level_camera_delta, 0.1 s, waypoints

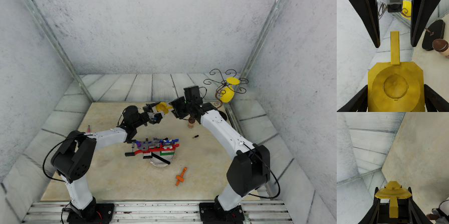R 21 528 499, -55 58 60, 33 81 -48, 44. L -43 562 517, 78 5 63, 34 81 -48, 71. Camera 792, 0 75 66, 100 0 0

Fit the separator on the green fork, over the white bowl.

R500505501499500500501 L498496500501501499459
